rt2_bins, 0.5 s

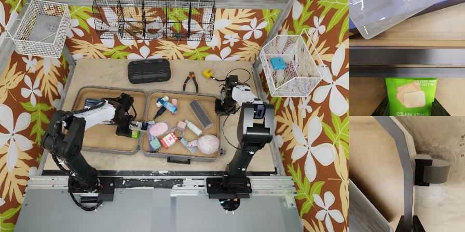R 354 -294 52, 7 15 -99, -8 -98 -15, 9. L 257 162 26, -2 -17 -98, -100 8 0, 44. Camera -150 -43 958, 47 -2 -88, 0 -100 2

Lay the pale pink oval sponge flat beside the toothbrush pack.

0 128 128 128 128 128 128 242 128 128 130 128 128 128 82
